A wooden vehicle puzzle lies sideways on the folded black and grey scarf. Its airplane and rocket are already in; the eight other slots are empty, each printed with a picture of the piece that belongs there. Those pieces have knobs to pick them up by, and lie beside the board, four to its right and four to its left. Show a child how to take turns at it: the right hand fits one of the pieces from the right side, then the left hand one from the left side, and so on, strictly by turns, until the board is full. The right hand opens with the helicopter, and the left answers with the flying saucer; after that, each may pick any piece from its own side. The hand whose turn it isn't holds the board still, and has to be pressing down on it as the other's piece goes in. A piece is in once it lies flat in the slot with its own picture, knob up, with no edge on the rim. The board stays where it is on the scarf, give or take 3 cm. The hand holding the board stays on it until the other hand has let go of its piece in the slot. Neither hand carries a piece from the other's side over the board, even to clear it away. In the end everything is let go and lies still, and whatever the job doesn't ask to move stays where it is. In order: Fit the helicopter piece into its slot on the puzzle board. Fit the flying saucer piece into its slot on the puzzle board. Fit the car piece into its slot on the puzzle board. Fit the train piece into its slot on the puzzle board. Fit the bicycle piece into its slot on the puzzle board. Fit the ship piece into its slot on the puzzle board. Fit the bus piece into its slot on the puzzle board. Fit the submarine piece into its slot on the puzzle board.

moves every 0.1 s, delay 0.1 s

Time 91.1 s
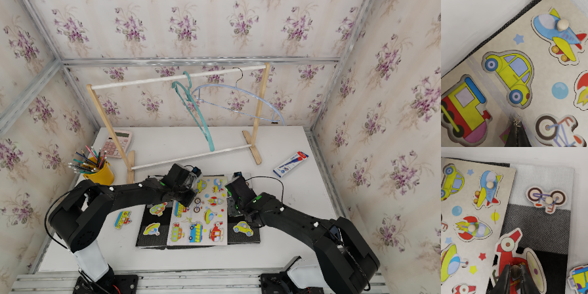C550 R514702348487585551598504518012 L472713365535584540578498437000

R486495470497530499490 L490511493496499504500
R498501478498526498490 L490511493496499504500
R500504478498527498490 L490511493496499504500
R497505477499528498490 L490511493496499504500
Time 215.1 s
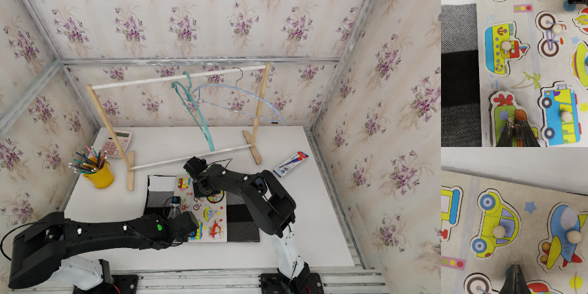C550 R485715368493594533598501519000 L463709329506586551600496495012

R504512495497500497500 L493511498499501504490
R504512495497500497500 L493512498499501504490
R504512495497500497500 L493512498499501504490
R504512495497500497500 L493511498499501504490
R504512495497500497500 L492511499499501504490
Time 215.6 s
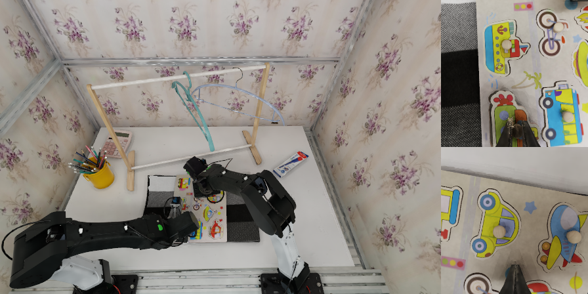C550 R485715368493594533598501519000 L463710329506586550600496495012

R504512495497500497500 L492512499499501504490
R504512495497500497500 L492513498499501505490
R504512495497500497500 L493512498498501505490
R504512495497500497500 L494510499499501504490
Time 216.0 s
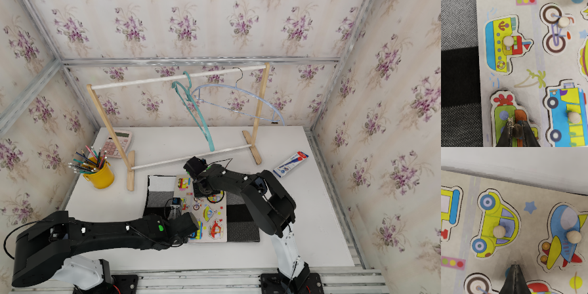C550 R485715368493594533598501519000 L462712329504587550600498494012

R504512495497500497500 L495508499499501503490
R504512495497500497500 L495506499
R504512495497500497500 L495506499
R504512495497500497500 L495506499
R504512495497500497500 L495506499
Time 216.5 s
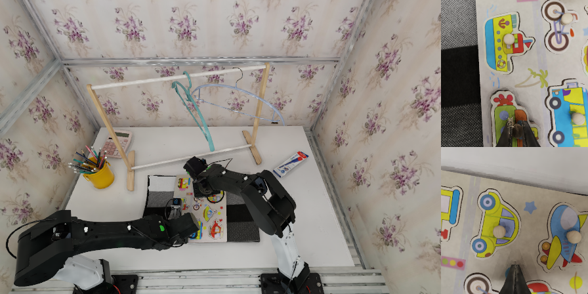C550 R485715368493594533598501519000 L462712329503587549600500494012

R504512495497500497500 L496505499
R505512495497500497500 L497504500
R504512495497500497500 L499502500
R504512495497500497500
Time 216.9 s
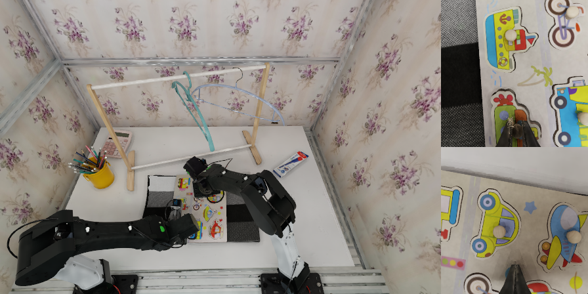C550 R485715368493594533598501519000 L461714328502587549600501493012

R504512495497500497500
R504512495497500497500
R504512495497500497500
R504512495497500497500
R504512495497500497500 L499500500500499500516
R504512495497500497500 L499501500500499500516
R505512495497500497500 L500499500500499500513
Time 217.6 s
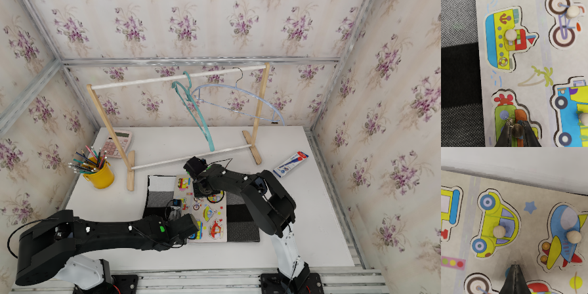C550 R485715368493594533598501519000 L461714328502587549600501493019

R505512495497500497500 L500498500
R504512495497500497500 L502491502502500496500
R504512495497500497500 L505484503503500493500
R504510496497500498500 L507476504505500490500
R503509496498500498500 L509470504506500488500
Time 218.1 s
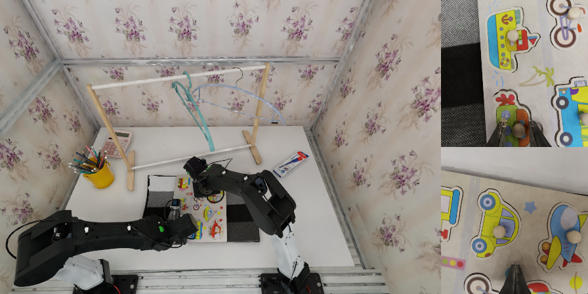C550 R485715368493594533598501519000 L461713328503587549600500493026

R501496498500500500500 L508469503506500488500
R499483500503500503500 L505470501506500488500
R508469492504500504500 L487468500504500491514
R515456482505500506500 L471467499502500494514
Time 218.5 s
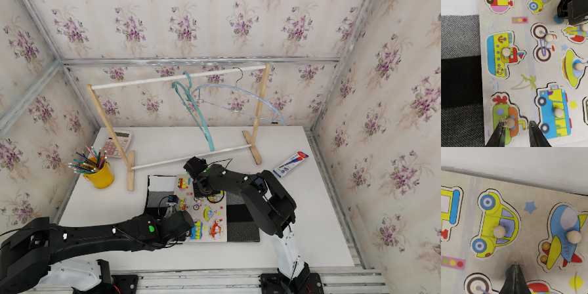C550 R485715368493594533598501519000 L462705329513583554599489493029

R517454480505500505520 L461467499501500497508
R513456486505500505520 L460471496
R512467489504500504515 L462477492497504502500
R511481491 L473487491496505503500
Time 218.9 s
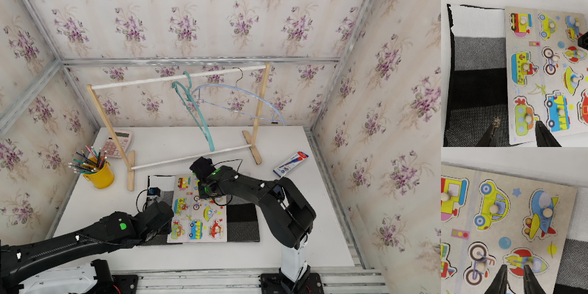C550 R490705362489592537598504519019 L449692332515580559599483498039

R519479492501500501521 L487494491496506502500
R522472497501500501520 L500498492497506501500
R526467499502500502511 L504498494498505499500
R523468500502499502500 L505496496499504498500
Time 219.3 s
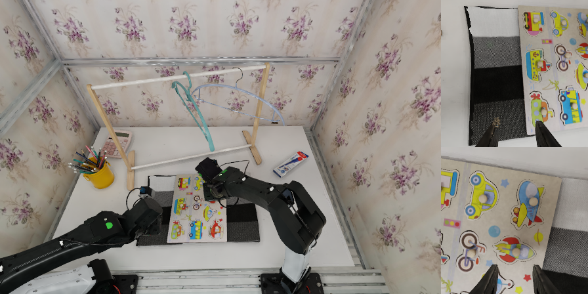C550 R496703360490593536598504518039 L444692330513582556599487496039

R518474501 L506496497499503498500
R514480502 L506495498500503497500
R511483504 L505494499500502497500
R508481504 L504494500
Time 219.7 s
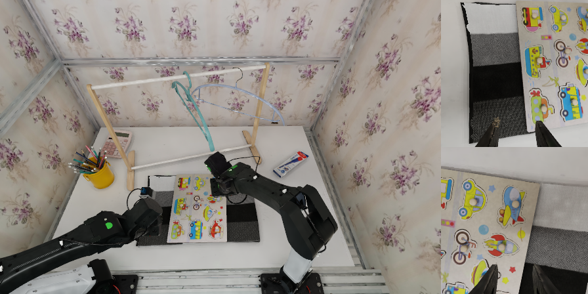C550 R502699361489593536598504518039 L445692329514582555599487494039

R506479505503498502500 L503495501
R505477506503499502500 L502496501
R504476508504499502500 L502497502
R504475508504499502500 L501498501
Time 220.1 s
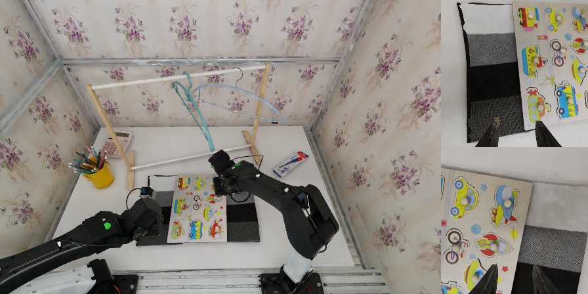C550 R505699362491594534598503518039 L445691329516582555599485493039

R501475508504499503500
R499475506505499503500
R497476505505499503500
R496477504505499503500
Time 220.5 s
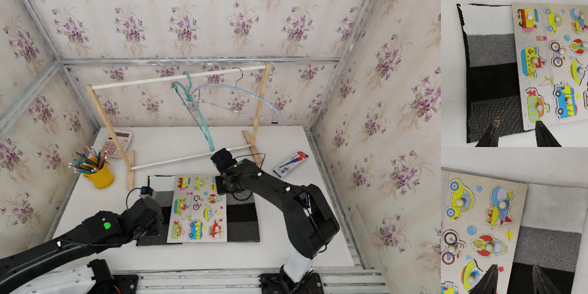C550 R506698363491594534598503518039 L445691329517582555599485493039

R496477504504499503500
R496477504504499503500
R497479504504499503500
R498487503503499502500
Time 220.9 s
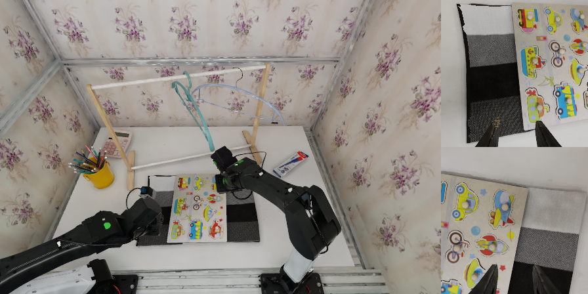C550 R506695363489593536598504519039 L445691329517582555599485493039

R500497500
R500502500
R500503500
R500503500
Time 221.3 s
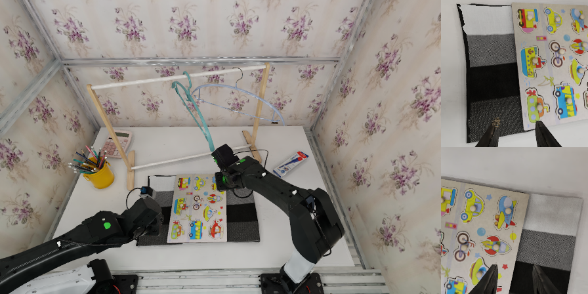C550 R505692364488592538598505520039 L445691329517582555599485493039

R500503501
R500503501
R500502501
R500502501
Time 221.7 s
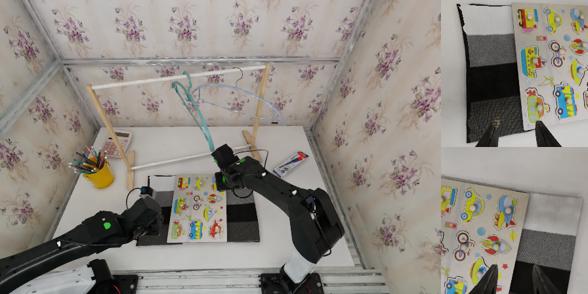C550 R505692364488592538598505520039 L445691329517582555599485493039

R500502501
R500502501
R500502500
R500502500
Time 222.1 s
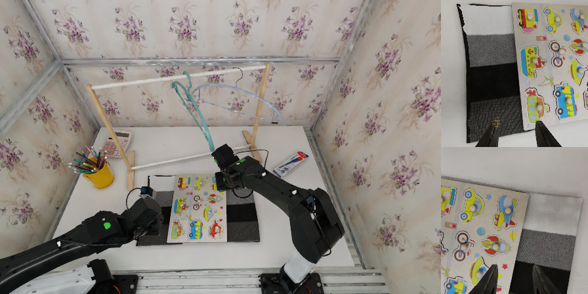C550 R505692364488592537598505520039 L446691329517582555599485493039

hold
hold
hold
hold
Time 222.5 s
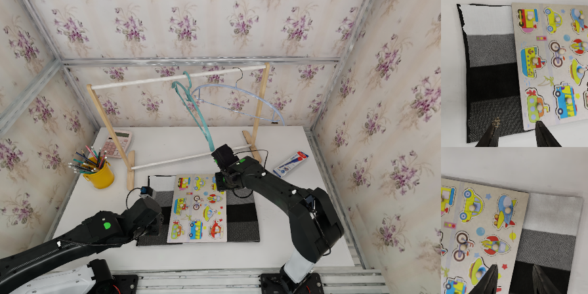C550 R505692364488592537598505520039 L446691329517582555599485493039

done
